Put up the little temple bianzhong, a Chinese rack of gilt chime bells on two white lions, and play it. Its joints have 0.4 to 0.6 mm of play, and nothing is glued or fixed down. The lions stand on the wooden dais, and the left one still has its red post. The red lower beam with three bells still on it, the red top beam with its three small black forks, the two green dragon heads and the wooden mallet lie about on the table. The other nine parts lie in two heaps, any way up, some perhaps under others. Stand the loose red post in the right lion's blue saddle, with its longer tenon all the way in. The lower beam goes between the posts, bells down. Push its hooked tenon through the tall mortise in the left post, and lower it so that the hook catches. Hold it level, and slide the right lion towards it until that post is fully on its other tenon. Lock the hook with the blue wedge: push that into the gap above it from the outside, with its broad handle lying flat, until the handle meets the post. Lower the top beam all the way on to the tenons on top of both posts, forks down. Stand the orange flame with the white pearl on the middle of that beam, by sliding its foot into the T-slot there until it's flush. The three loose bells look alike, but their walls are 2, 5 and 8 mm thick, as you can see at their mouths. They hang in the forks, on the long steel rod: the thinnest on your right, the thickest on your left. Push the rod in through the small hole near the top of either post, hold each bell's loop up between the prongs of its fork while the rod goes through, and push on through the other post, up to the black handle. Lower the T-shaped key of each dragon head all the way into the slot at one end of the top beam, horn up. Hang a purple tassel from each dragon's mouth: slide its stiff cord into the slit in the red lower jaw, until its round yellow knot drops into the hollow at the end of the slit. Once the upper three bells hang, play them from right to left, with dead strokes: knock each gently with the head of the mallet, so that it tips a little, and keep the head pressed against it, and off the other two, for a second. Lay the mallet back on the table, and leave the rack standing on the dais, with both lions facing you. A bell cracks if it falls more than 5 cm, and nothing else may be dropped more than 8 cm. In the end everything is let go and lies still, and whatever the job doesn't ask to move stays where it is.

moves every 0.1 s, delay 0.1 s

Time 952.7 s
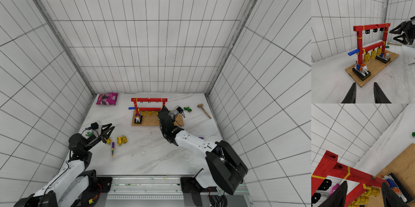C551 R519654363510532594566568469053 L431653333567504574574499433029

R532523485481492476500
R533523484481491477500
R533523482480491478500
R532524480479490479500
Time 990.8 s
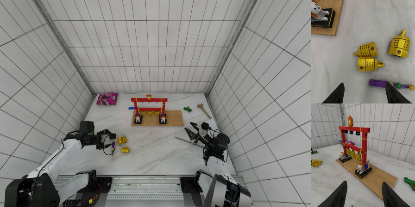C551 R547653332434503575575500566054 L424682321550580534518528406067

hold
hold
L504511504501500501491
L508520507501500501491
L510527508501500502494
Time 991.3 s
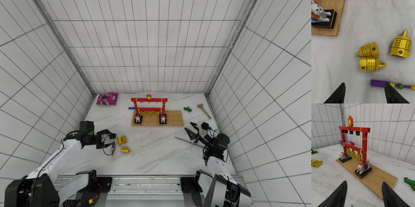C551 R547653332434503575575500566054 L426684322550579534516530406059

L506521505
L500511506500497502500
L498508507501496502500
L499512504499497502500
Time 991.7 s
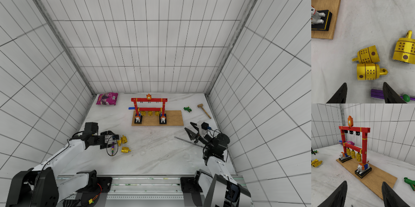C551 R547653332434503575575500566054 L427687324551579535516532407058

L500515502498497503500
L501517501497497503500
L501517501498497503500
L500517502498497502500
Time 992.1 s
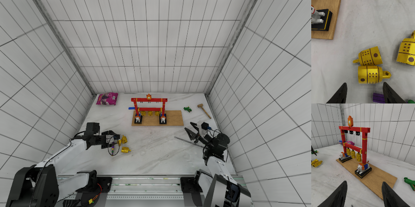C551 R547653332434503575575500566054 L429690325550579535516531406058

L499515501498497502500
L499514502498497502500
L500514502499498502500
L501515501498498502500
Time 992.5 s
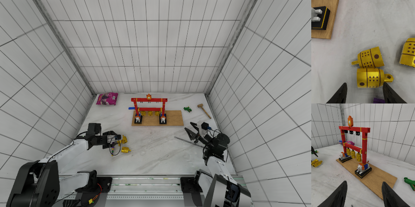C551 R547653332434503575575500566054 L429692326551579535516532407058

L500514500498498503500
L499512499498497503500
L497512497497497503500
L496512496496497503500
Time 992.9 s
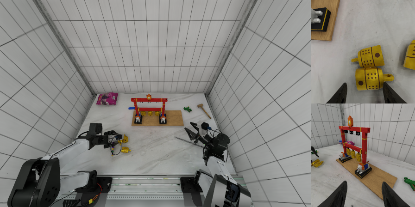C551 R547653332434503575575500566054 L430693327551578536517533407058

L496512496496498503500
L496512496496498503500
L497511496497498503500
L499503498
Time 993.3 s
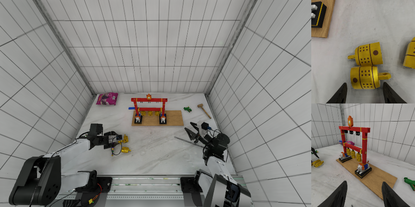C551 R547653332434503575575500566054 L429696326549580534517530406058

L500500500
L499500499
hold
hold
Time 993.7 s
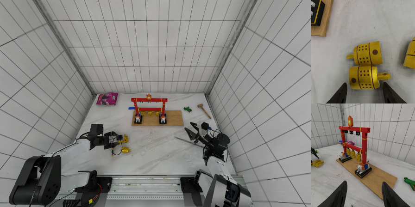C551 R547653332434503575575500566054 L429696326549580535518531406058

hold
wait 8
L496491497
L492481495499500499500
L490472494
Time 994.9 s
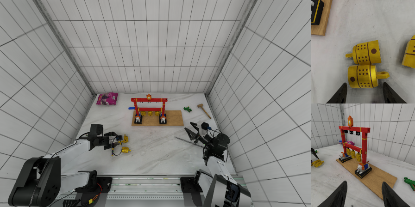C551 R547653332434503575575500566054 L427694324547581534518529406058

L490465497
L493463496501502497500
L495464493500503496500
L499474494499503496500
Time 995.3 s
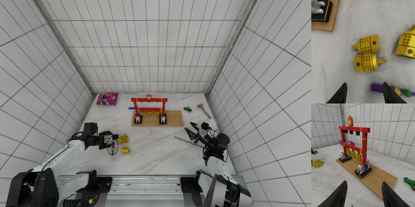C551 R547653332434503575575500566054 L423686323545582536519530407058

L503483496499503496500
L505489499500503496500
L505490502502503496500
L505489506503502496500
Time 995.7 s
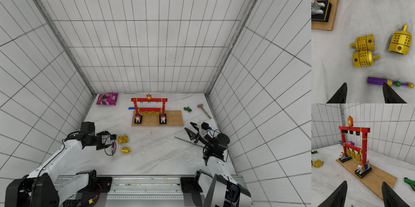C551 R547653332434503575575500566054 L423685320546583532519526405058

L505488507504502495500
L504489507504502496500
L503493505503501497500
L502497503
